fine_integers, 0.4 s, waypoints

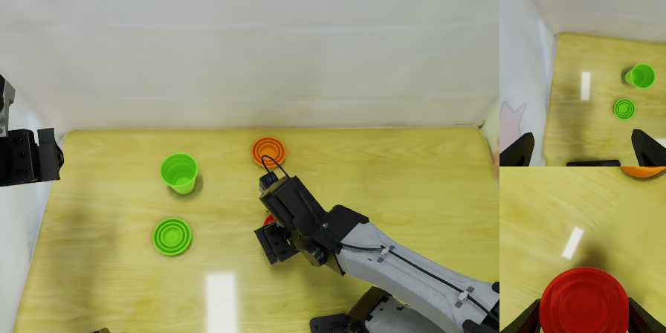R 200 -108 44, 37 15 -92, 37 -93 0, 77. L 273 271 296, 43 -3 -90, -1 -100 3, 92. Camera -38 -10 820, 44 -6 -89, -14 -99 0
20006,-10816,4379,-29511,-5680,-6164,7669,27316,27083,29569,30341,-15,6940,9220

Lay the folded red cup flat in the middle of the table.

20078,-10518,4271,-29559,-5328,-6370,6961,27319,27081,29575,30340,-17,6944,9220
